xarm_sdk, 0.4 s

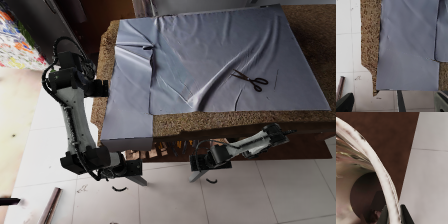R 107 -609 350, 22 -53 -82, -97 -18 -15, 14. L 277 277 937, 46 1 -89, 0 -100 -1, 94. Camera -165 -7 1539, 47 -3 -88, -8 -100 -1
right.set_servo_cartesian([107.4, -608.6, 349.7, -169.9, -33.7, -85.1])
right.set_gripper_position(123)
left.set_servo_cartesian([277.1, 276.7, 937.2, -179.1, -27.1, -0.6])
left.set_gripper_position(850)

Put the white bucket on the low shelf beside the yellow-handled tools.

right.set_servo_cartesian([106.5, -625.8, 340.8, -170.9, -37.3, -86.6])
right.set_gripper_position(5)
left.set_servo_cartesian([277.0, 276.6, 937.3, -179.1, -27.2, -0.6])
